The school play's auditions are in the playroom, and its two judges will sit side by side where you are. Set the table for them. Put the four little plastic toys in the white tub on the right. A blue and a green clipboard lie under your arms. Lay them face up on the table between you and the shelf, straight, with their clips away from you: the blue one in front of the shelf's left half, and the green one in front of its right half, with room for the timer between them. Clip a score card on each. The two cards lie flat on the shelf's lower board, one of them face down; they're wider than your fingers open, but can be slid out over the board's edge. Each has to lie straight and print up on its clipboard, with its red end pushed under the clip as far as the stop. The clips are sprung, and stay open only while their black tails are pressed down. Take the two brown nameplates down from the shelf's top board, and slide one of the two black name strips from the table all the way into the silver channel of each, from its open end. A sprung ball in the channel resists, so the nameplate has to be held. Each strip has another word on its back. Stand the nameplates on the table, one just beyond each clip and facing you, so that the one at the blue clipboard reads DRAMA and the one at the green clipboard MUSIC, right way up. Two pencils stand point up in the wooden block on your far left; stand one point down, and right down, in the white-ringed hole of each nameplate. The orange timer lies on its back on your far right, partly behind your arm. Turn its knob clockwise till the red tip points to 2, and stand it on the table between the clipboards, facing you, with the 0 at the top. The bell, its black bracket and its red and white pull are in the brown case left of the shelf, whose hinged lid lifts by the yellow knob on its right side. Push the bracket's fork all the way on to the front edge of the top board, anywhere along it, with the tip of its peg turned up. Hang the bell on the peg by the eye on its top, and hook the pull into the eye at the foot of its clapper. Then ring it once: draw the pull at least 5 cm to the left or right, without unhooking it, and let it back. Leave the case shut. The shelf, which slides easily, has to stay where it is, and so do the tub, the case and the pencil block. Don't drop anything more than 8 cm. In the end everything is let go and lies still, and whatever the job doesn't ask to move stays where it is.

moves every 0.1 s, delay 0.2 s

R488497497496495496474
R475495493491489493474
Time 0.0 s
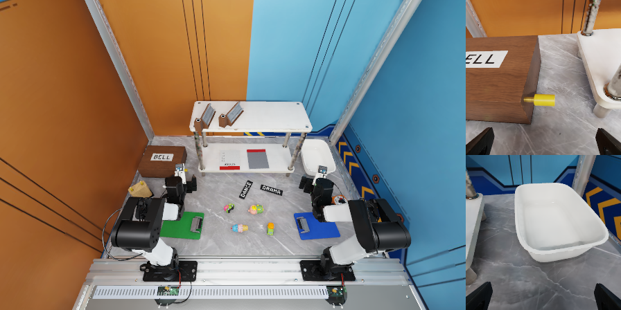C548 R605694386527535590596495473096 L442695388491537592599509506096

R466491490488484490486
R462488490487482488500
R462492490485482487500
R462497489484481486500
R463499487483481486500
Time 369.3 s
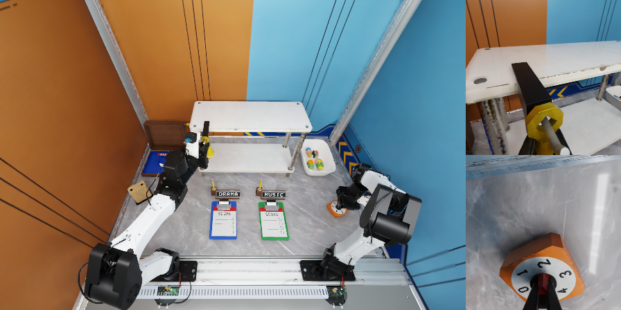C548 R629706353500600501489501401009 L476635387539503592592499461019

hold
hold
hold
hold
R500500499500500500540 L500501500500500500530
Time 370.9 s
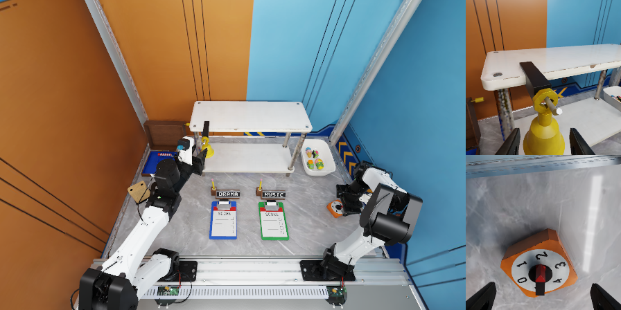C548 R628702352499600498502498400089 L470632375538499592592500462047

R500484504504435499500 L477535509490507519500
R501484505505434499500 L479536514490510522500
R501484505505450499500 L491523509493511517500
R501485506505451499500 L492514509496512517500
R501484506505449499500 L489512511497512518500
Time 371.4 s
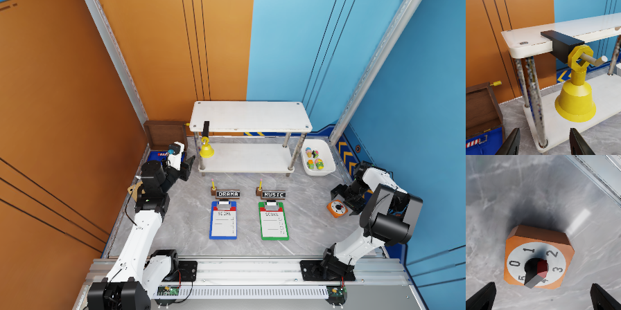C548 R628702350499600496562498422089 L458643378538514591591512460047

R501484507506457500500 L489510511498510516500
R500484507506454500500 L485516514496509517500
R500485508506451500500 L485519514496510518500
R500485508506457500500 L486514513497509516500
R501480508501465500500 L483518515496509517500
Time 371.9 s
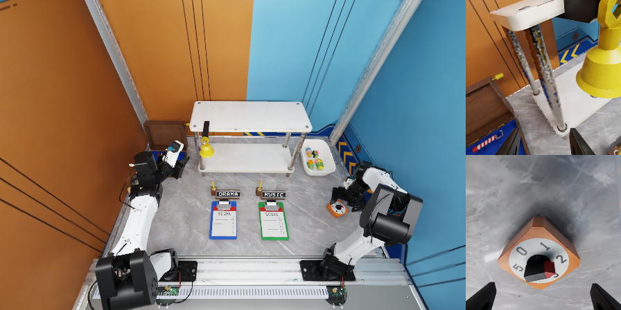C548 R628702350500600495594499467089 L451650384542527586583527451047

R502476509497473499500 L484520516496510518500
R502476509496480498500 L485516515496509516500
R496484504492482499500 L483520516495509516500
R491488498488484500500 L482522516495509517500
R490490499489486500500 L484519516495508515500
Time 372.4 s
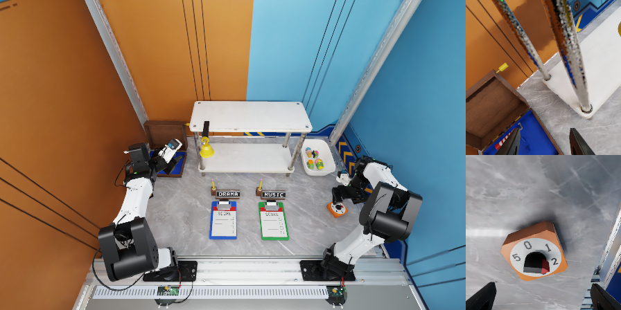C548 R630698353504600491600496506089 L442658392541541581570542443047

R490492500489486500500 L482523517494508516500
R491494499489486499500 L481524517494508517500
R492495499490487499500 L480522517495507516500
R495499500489487499500 L477526517494506517500
R499502500489486499500 L476528518493506518500
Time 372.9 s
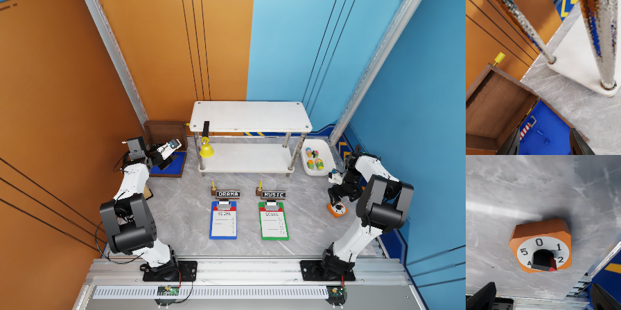C548 R628698353509597478597497524089 L434665401540551576556552436047

R501502501490487499500 L477525517493505517500
R500499500493491500500 L476528517492505517500
R499493500497495501500 L475530516492505517500
R498490500 L477527515492505516500
R497490500 L475530515492505517500
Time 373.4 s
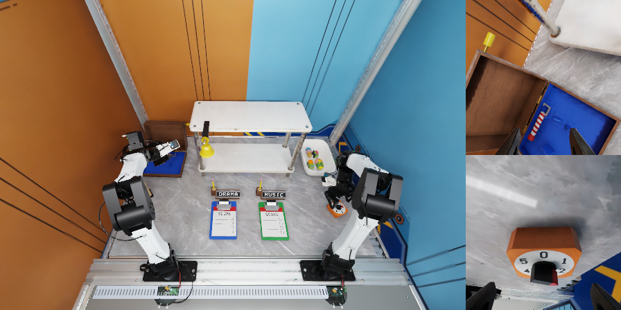C548 R628702353515593466592499538089 L424675411533562571537561430047

R496491500 L475531516491505518500
R496491501 L476528514492504516500
R496492501 L475531514491504517500
R496494501 L474533513490505517500
R496496500 L475530512491504516500
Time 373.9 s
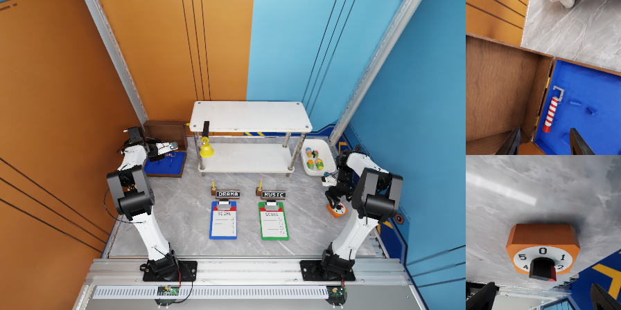C548 R628701353516592465592499539089 L416683419524570567521564426047

R497497501 L478532510491504514500
R499497501 L482531506491503512500
R499497502 L485527506492503510500
R500497502 L489522503493502507500
R500498501 L494521501494501504500
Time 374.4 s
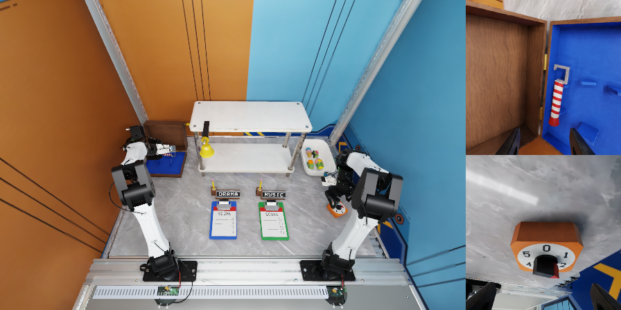C548 R627700353515592465592500540089 L407693426514577563504563422047

L498519500494500502500
L500518500495499501500
L501517502496499500500
L502516503496499500500
L502516503496499500500
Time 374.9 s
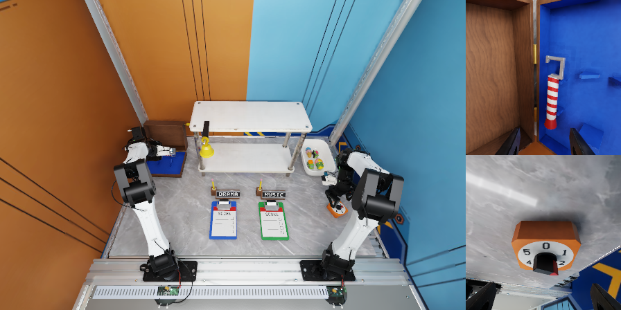C548 R627699353515593466592500539089 L404698428510579560500561421047

L502516503496499500500
L503514503497499499500
L503510502497500499500
L504507501
L504506501497500499500
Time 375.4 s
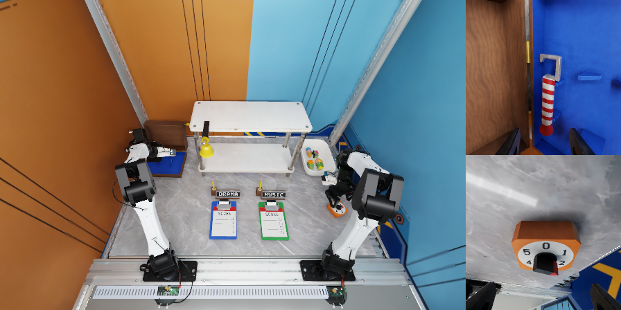C548 R627699353515593466592500539089 L404702429509580560500560420047

L504506500497500499500
L504507500497500499500
L505507498496500499500
L505507497496500499500
L504504497497499499500
